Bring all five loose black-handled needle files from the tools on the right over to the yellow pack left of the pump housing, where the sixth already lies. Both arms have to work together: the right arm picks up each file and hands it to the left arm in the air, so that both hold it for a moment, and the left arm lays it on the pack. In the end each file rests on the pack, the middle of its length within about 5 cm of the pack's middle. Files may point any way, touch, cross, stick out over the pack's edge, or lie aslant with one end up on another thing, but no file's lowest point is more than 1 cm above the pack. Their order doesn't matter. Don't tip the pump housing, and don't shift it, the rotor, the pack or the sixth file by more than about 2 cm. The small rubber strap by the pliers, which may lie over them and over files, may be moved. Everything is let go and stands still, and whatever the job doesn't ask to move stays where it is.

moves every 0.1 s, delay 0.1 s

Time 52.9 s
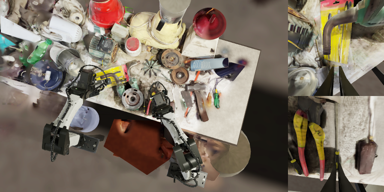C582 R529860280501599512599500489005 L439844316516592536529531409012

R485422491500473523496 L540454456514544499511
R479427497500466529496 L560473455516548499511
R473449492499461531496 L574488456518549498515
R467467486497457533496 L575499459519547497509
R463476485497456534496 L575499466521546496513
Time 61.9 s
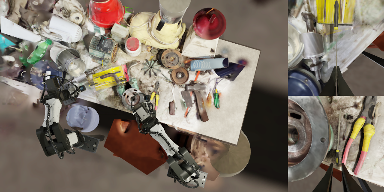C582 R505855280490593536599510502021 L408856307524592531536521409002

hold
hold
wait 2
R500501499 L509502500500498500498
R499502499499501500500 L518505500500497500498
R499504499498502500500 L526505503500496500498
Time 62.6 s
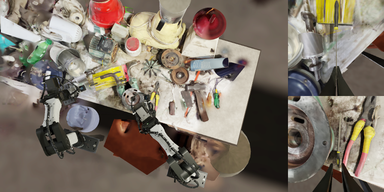C582 R504855280489592538599511501021 L408856307524592531537521409002

R498505499498503500500 L530506504500496500498
R498507500497504500500 L527505506500494501498
R498505501498504501500 L524504509500494502498
R497504502498504501500 L523505510500493503498
R496501503499504502500 L522505511499494503498
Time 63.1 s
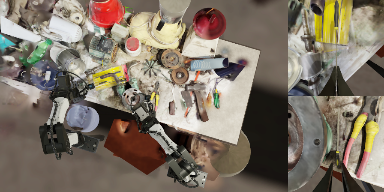C582 R504858279491593536599511498021 L421856310527591531535520409002

R496501503499504502500 L522505514500493503498
R495500503499503502500 L521502517501493503498
R495503504499502501500 L522499521503494504498
R496506504498501500500 L522498523504494504498
R496507504 L518500521503493506498
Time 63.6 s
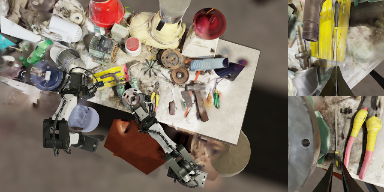C582 R504860279492593535599511493021 L432858312527592527536517408002

R495504505499500500500 L514502518502493508498
R496506504498500499500 L507504515500492510498
R496508503 L501505512500492511498
R497508502 L496504508500493510498
R499508500497500499500 L494503503500494508498
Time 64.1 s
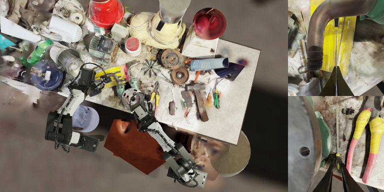C582 R504861280492594534599511493021 L440859318522594527536518409002

R499508500497500499500 L493502501500495506498
R499508499497500499500 L494501501501496505498
R499508499497500499500 L495501501501497505498
R499508499497500499500 L496501501501497504498
R499508499497500499500 L497501501501497504498
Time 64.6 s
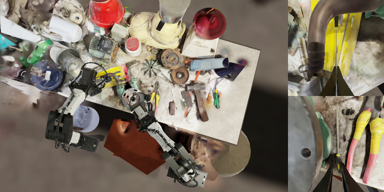C582 R504861280492593535599511493021 L439860318518595527538519410002

R499508499497500499500 L497501501501498503498
R499508499497500499500 L496501500500498503498
R499508499497500499500 L496501500
R499508499497500499500 L496501500
R499508499497500499500 L497501500
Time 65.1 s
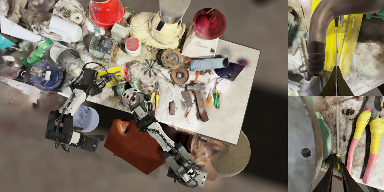C582 R504861280492593535599511493021 L440860319516595528540520410002

R499508499497500499500 L497501500
R499508499497500499500 L498501499
R499508499497500499500 L499501499
R499508499497500499500 L499501498
R499508499497500499500 L499501498
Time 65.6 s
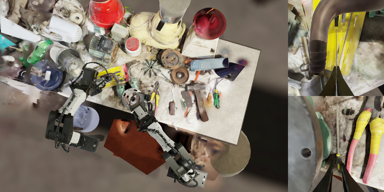C582 R504861280492593535599511493021 L439859319515595529540521411002

R499508499497500499500
R499508499497500499479
R499508499497500499479
R499508499497500500494
R498507498497500500500
R498507498497500500500
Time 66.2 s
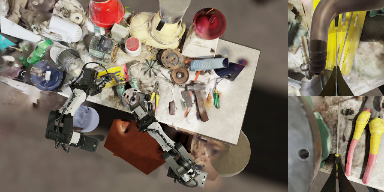C582 R504861281493593535599510493005 L439859319514595529540521411002

R499507498497500500500
R499497498499500501496 L501500499500501499514
R499486498501500503496 L501500499500501499510
R503470496504500506496 L500486496504503498507
R509454495508501508496 L500472494508505497500
R514437494511498513496 L497449485511514497500
R514426497513494517496 L494430479512522498500
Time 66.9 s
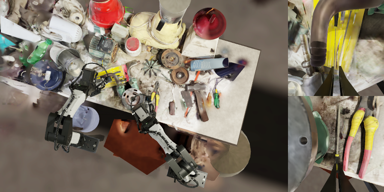C582 R506857278491593537599512493005 L438856318513594531539524411012

R511440500508484520496 L509432470514533498505
R505459500504473520496 L528441464514541499505
R497476498500464520496 L553459463516547498511
R490482493499459521496 L569472463518549497508
R486478492501456523496 L576482463520548496512
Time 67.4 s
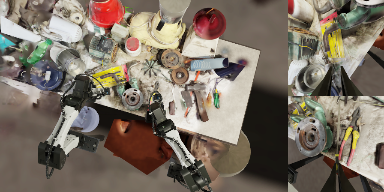C582 R512842279467587537594532509005 L444834308525588541503542409021

R485478491501454524496 L577489464521546496509
R485478490500454524496 L578486470524545494513
R486477490500454524496 L579481475526544492509
R487475487500457524496 L575478479527541491511
R489475484500459524496 L572479480526539491507
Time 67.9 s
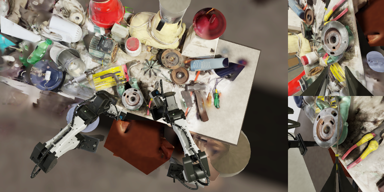C582 R511841280437577511572552547005 L472832292549580535453558433041

R491476482499467521496 L559484486522531493507
R493477481498473518496 L547485490518525493500
R495478482498483514496 L531484498514516493500
R496479485498489512496 L521482503510510492500
R498480488498494510496 L515482504508506492500
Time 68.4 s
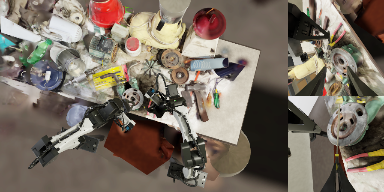C582 R509839279428568489546559566005 L488832285560574529437567461049

R498481492498497509496 L513483503506505493500
R498482495498498508496 L512484502505504493500
R498482496498499508496 L512484502505504493500
R498484497498499507496 L511485502504503493500
R498488497498499505496 L509488500503503494500
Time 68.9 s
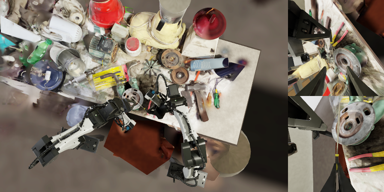C582 R510837277425564486540562567005 L490830286563571531437570467049

R498492497499499503496 L507491499501502496500
R498496498 L504493498500502497500
L502495498
L501496499
L500496500
